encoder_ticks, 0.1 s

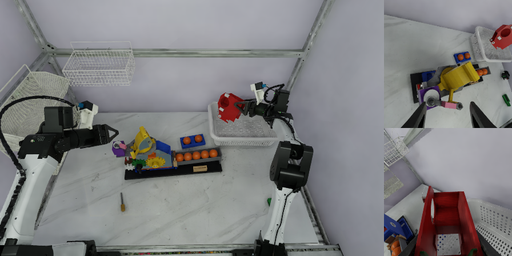R joints -13 129 110 -9 -64 -1, 589 -281 233, 58 79 -20, 69 -61 -39, 56. L joints 1 75 85 -54 26 -12, 348 236 311, 64 -43 -63, -15 -88 44, 52. Camera -120 -41 891, 65 -2 -76, -2 -100 1
1905,3513,3297,1947,1320,2032,56,2055,2903,3011,1434,2340,1910,52

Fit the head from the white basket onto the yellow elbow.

1916,3394,3196,2051,1347,2127,16,2035,2924,3039,1505,2411,1858,53
